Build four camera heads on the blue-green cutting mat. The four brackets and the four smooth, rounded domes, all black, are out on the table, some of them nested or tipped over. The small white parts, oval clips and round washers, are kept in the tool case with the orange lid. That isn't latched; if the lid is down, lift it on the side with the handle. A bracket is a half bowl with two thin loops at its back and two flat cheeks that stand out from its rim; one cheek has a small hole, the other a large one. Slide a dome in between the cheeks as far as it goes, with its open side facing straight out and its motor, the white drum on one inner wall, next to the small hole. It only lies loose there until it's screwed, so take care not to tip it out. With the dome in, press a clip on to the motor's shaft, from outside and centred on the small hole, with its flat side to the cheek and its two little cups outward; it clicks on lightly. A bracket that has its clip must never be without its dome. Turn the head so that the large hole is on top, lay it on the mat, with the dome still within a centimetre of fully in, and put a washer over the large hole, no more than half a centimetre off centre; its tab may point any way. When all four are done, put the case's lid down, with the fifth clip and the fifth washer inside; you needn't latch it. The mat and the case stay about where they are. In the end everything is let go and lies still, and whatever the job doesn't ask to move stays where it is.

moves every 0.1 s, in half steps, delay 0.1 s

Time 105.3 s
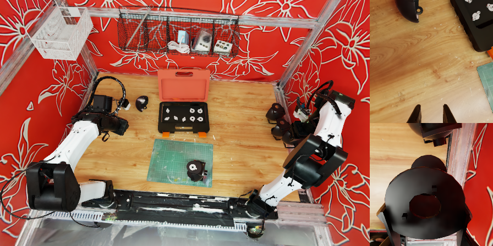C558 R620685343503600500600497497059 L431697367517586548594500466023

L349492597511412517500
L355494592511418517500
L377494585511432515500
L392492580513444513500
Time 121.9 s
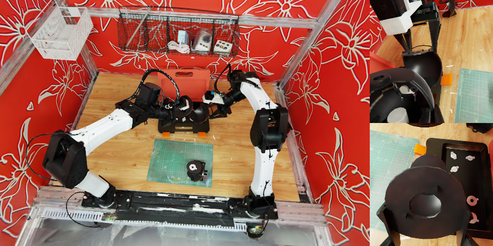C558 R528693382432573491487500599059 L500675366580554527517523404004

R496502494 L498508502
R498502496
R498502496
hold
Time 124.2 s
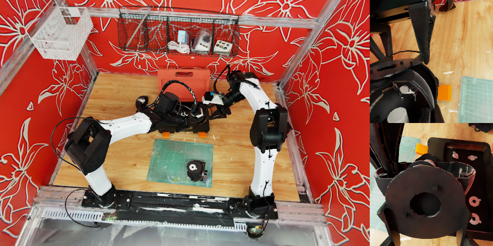C558 R527693381432573490486501599059 L515690367579555526515523404004

L523508513498496500496
L517504511
L511500511
L507498512
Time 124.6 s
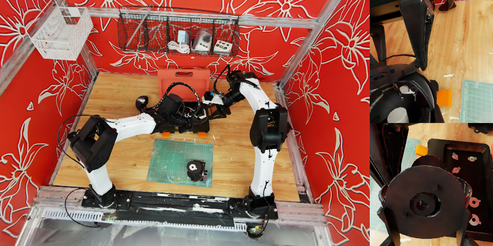C558 R527693381432572490486501599059 L518692368579555526515523404004

L507496510
L507496510
L505496510
L505496510
L504496508
L502498504
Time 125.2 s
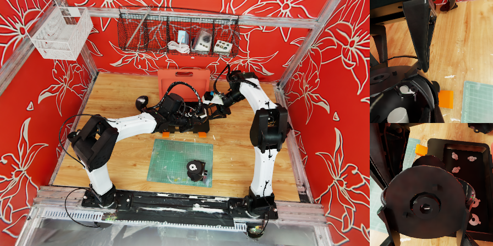C558 R527693381432572490486501599059 L518692368579555526516522404004

L500498504
hold
hold
hold
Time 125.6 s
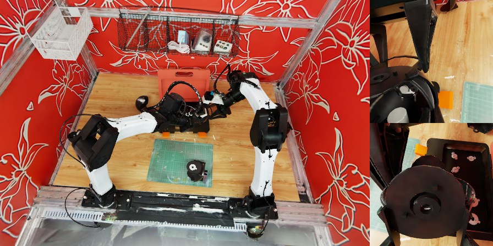C558 R527693382432572491487500599059 L518692369579555526517522404004

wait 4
L496502498498500500518
L494502494498502502518
L479494487498502502514
R502500506 L467486480496504502500
R505500510 L446468473
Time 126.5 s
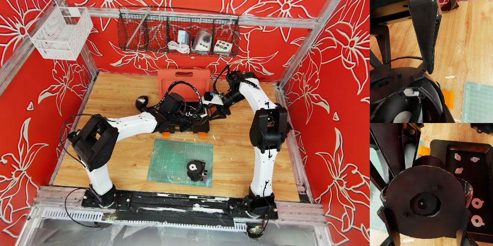C558 R527693380432572488486503599059 L518692369579556527517522404021

R505500510 L428448470498504500500
R505500510 L432448470500504498500
R504502508 L446460469
R503500510 L468492468496508502500
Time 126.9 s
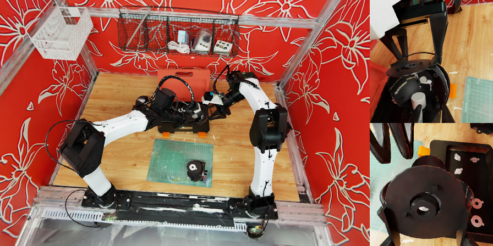C558 R527693380431572489486502599059 L511683369579554530520524405021

R500500508502504500490 L478512467492508504500
R501486512500510504490 L482518471492504504500
R501476514499516510490 L481516475492502504500
R509438518503526518490 L483514479490500503500
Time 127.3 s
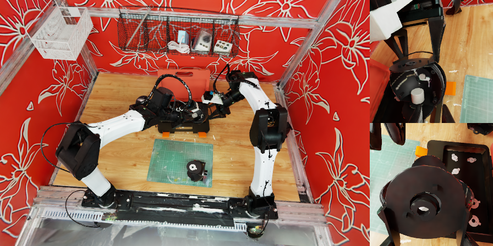C558 R526693382431572490487501599059 L509682368579554530520523405021

R519404519507536526490 L485512481490498503500
R527368513512540531490 L487512483492498502500
R526342507516540535490 L487510481492500502500
R514338499514534539490 L487510481494502502500
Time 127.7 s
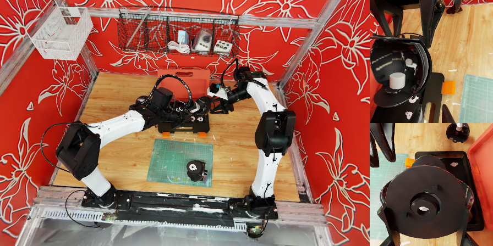C558 R530682385424564504504499600059 L509683369578555530521522405021

R508348492510530541490 L487510481494502502500
R501360482506526542490 L487510481494502502500
R497362476504522542490 L489508481494502502500
R488356469504518542490 L486506493492492502500
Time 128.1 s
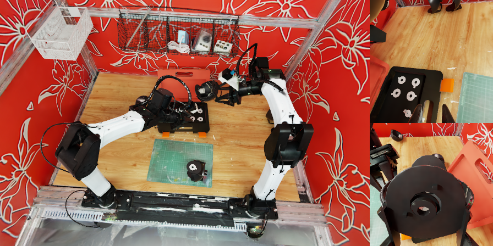C558 R532660384415549520521496598059 L508684367577556529521521405021

R484350465506516544490 L482506507488482503500
R479352453506512544490 L479522525480462507500
R475356447506508542490 L476538539471446512500
R469360440508504540490 L479546549465432516500
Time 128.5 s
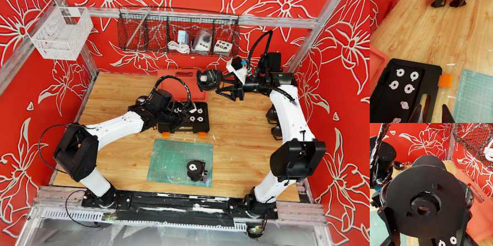C558 R530642379410534527529500596059 L506685367575559531527516405021

R462364436508500538490 L483552557461426516500
R456376426510496533490 L485558559459422518500
R456382426512496531490 L481562555457420520500
R460398428512496527490 L477562553457418522500
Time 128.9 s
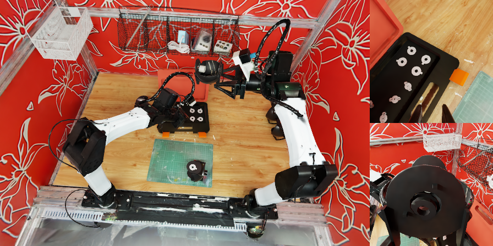C558 R525622367405515528529505596059 L503692376555572542559502420021

R462406430513496525490 L475564549457420522500
R469420442513496521490 L472564544457420524500
R473432449513498517490 L470568538455420527500
R482446463513500513490 L474566540457424526500
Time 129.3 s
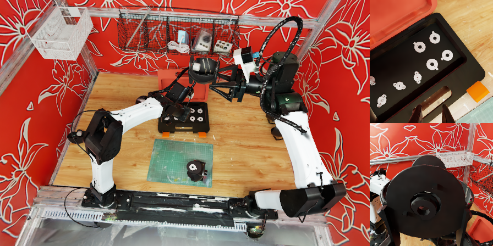C558 R518611356403504522522507597059 L502698385532584543585494448021

R488456473513502511490 L476564539459428524500
R495468484512506507490 L482560541467442520505
R498474492512508505490 L486558541475452517505
R500478496512508505490 L479560523481468517505
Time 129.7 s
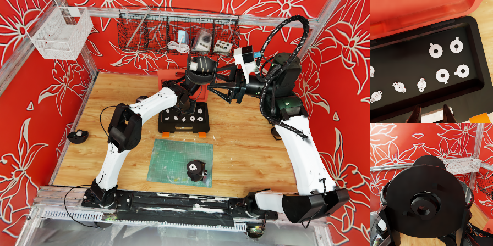C558 R516607351402500519519507598059 L505704394515592536597493477024

R500480498512508505490 L475564511487478515500
R502482500512510505490 L470560498489486515500
R502482500512510503490 L476554497493492512500
R502480500512510503490 L478552497493494512500
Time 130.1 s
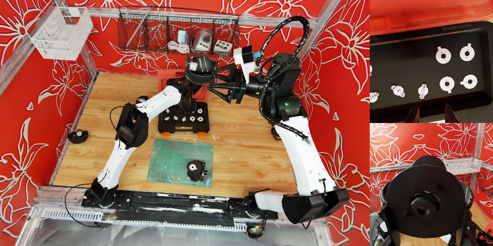C558 R516606351402500518518507598059 L504708396510594533599494487027

R502480500512510503490 L478550499493496512500
R502482500512508503490 L482540505497496510500
R502486502508508504490 L484538505497496510500
R502494506504506502490 L484540505497498510500
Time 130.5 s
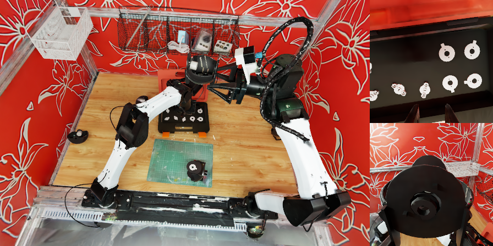C558 R516604350402498520520503598059 L504710396509595531599495488027

R500500508 L484538505497498510500
R500504506 L486534503497498510500
R500504504 L490522503498498506500
R500504502 L496506500
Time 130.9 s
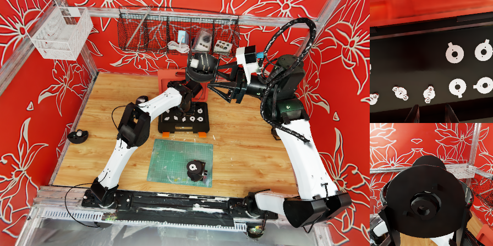C558 R516604350403497522522502597059 L502714396505595530599498489027

hold
L500496500
L500496500
L500496500
L500496500
L500496500
L500496500
L500496500
L502496500
L502496500
L506502502
L508508504502502498500
L508524502
L506542500
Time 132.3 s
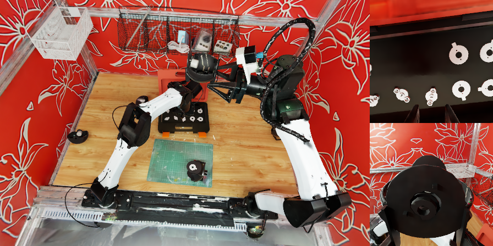C558 R516604351403497523522502597059 L502716396504595530599499490027

L504544500
L506536504502504498500
L510526507
L510526505
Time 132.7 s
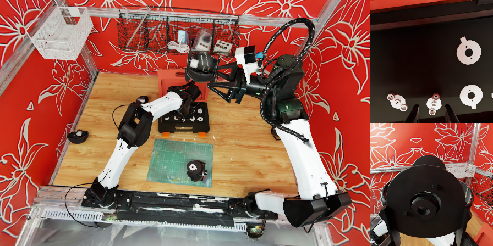C558 R516604351403497523522502597059 L501722395503596529599500490027

L506526502500504500500
L506524500
L506518502
L504520500
